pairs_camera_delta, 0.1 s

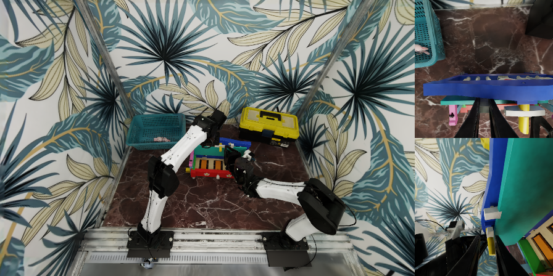R 98 57 837, -28 -66 70, -4 74 67, 26. L 6 23 863, 0 26 96, 100 6 -2, 16. Camera 893, 2 -63 -78

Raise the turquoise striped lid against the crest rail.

R: position x=-2 y=-1 z=+8 rotation rx=-1.5 ry=+0.3 rz=-0.3 grip=+1 | L: rotation rx=+0.0 ry=+0.0 rz=-0.1 grip=-3
